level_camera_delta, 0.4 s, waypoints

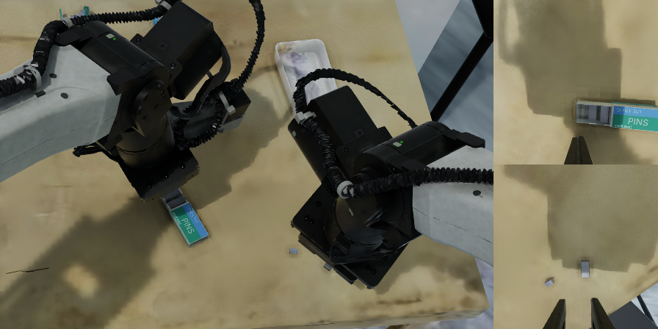R 188 650 283, 5 99 16, 79 7 -61, 21. L -7 648 369, 16 96 21, 55 9 -83, 0. Camera 703, 12 85 51, 99 -14 0

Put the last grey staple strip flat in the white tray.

R500506508504493501499 L508514505502502499500
